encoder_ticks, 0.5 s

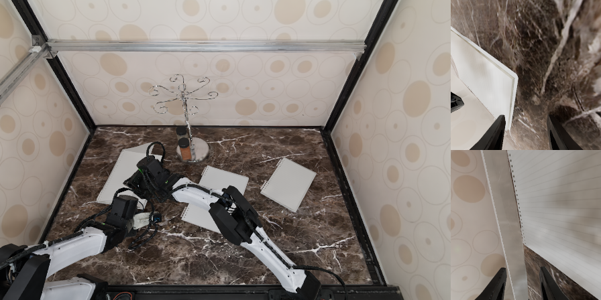R joints 54 149 123 -7 -15 84, 370 279 80, 26 81 -52, -22 -48 -85, 39. L joints -19 72 21 -3 -20 72, 277 269 28, 62 15 -77, -77 -5 -64, 49. Camera -124 -57 886, 64 -2 -77, -1 -100 1
2665,3742,3449,1964,1874,2999,39,1831,2871,2282,2017,1817,2863,49

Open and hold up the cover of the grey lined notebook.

2664,3732,3448,1977,1869,2998,40,1829,2846,2270,2002,1821,2861,50
